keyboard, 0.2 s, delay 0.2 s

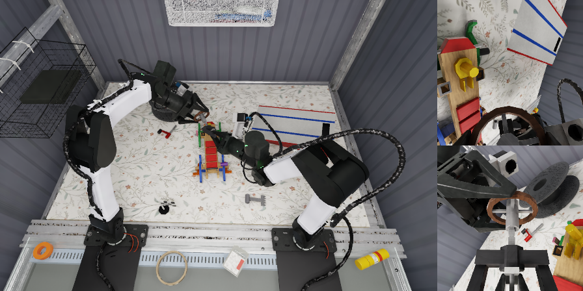R -26 665 501, -76 10 64, 50 72 48, 10. L -72 646 574, 78 63 2, 62 -77 11, 62. Camera 818, -1 83 56, 100 1 0

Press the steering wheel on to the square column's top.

R> x10 L> x40
